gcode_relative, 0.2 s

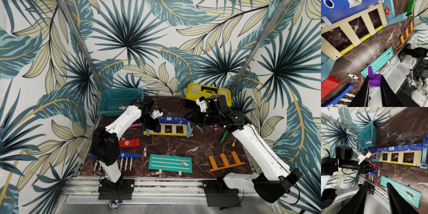R 276 -92 322, 41 64 -65, 8 -74 -67, 44. L 280 73 178, -13 -52 -85, -46 -73 51, 23. Camera -114 68 893, 63 -1 -78, 0 -100 2

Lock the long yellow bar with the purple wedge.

T1 G91 G1 X-2.6 Y9.3 Z4.3 A-1.3 B-6.7 C4.1 S44.7
T2 G91 G1 X-0.1 Y0.1 Z0.5 A0.0 B-0.1 C0.2 S0.5
